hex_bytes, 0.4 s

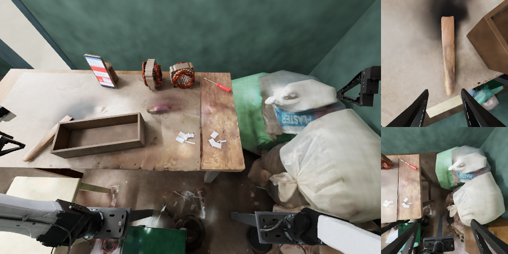R 375 254 210, 3 87 49, 100 -1 -5, 95. L -602 483 193, 14 94 30, 89 2 -46, 60. Camera 563, 0 89 46, 100 0 0

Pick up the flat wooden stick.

8008008008008008000007FA8018077F38008145E7
